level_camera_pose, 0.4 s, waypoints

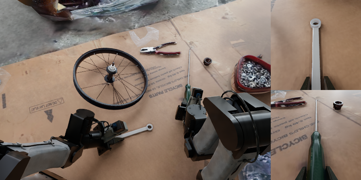R 227 670 333, 16 41 90, 98 0 -18, 31. L -50 683 188, 74 62 25, 32 0 -95, 23. Camera 697, 1 87 50, 100 -1 0
R557667333516541590598500482031 L488671297574562525532500405023

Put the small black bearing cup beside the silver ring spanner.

R558668333518543588598499480048 L487671297574562525532499405046
